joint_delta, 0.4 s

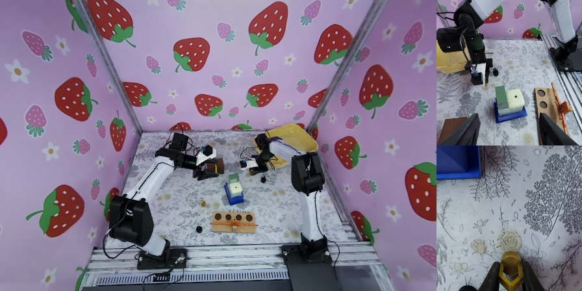R joints 15 130 101 -60 -19 -85, 408 -134 28, -7 33 -94, 98 19 0, 22. L joints -15 90 75 -46 61 58, 295 76 251, 0 -91 -42, -100 0 1, 65. Camera -128 76 911, 64 -2 -77, -3 -100 0

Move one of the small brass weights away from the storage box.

R500495501499501500492 L500500500500500500501
